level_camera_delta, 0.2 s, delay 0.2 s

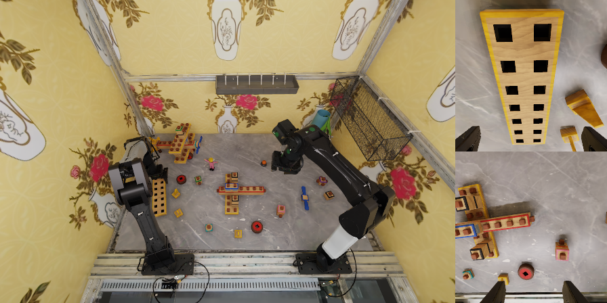R 200 637 437, -12 98 18, 98 15 -16, 47. L -360 798 477, 6 98 -17, 98 -2 22, 88. Camera 882, -1 76 65, 100 2 0

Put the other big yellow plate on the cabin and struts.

R500500500500500500500 L499518483490499499500
